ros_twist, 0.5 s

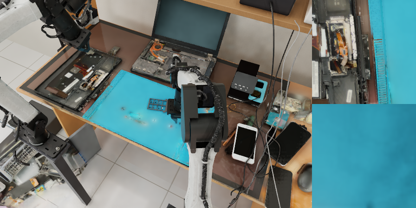R 323 -98 27, -1 0 -100, 43 -90 0, 21. L 288 278 244, 36 0 -93, -3 -100 -2, 17. Camera -178 -288 809, 53 31 -79, 51 -86 0

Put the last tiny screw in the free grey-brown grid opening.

right_twist: {linear: {x: 0.000, y: 0.000, z: -0.008}, angular: {x: 0.00, y: 0.00, z: 0.00}}
right_gripper: {position: 0.022}
left_twist: {linear: {x: 0.000, y: 0.000, z: 0.000}, angular: {x: 0.00, y: 0.00, z: 0.00}}
left_gripper: {position: 0.018}
